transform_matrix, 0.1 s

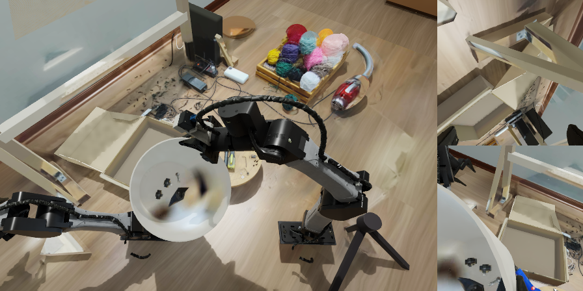R 134 119 581, 19 89 -41, 98 -14 15, 8. L 22 727 293, 64 8 -77, 56 64 53, 93. Camera -169 21 1076, 51 2 -86, 2 -100 -1
right matrix: -0.079 0.979 0.188 0.134 0.427 -0.137 0.894 0.119 0.901 0.151 -0.407 0.581; gripper: 0.008
left matrix: -0.530 0.560 0.637 0.022 0.767 0.637 0.077 0.727 -0.363 0.530 -0.767 0.293; gripper: 0.093

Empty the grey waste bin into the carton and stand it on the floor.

right matrix: -0.179 0.918 0.355 0.161 0.258 -0.304 0.917 0.161 0.950 0.256 -0.182 0.646; gripper: 0.000
left matrix: -0.531 0.559 0.637 0.022 0.766 0.639 0.077 0.727 -0.364 0.529 -0.767 0.293
